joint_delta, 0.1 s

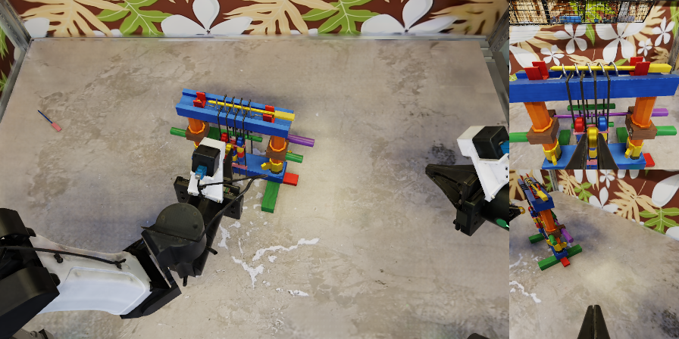R joints -23 54 32 -21 -56 -38, 277 -265 186, 69 60 -41, 66 -75 0, 0. L joints -53 98 26 69 -38 0, 322 50 160, 96 -28 -6, -28 -96 -3, 9. Camera -6 -5 720, 48 1 -88, 1 -100 -1

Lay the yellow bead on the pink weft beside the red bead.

L504514512524490492491
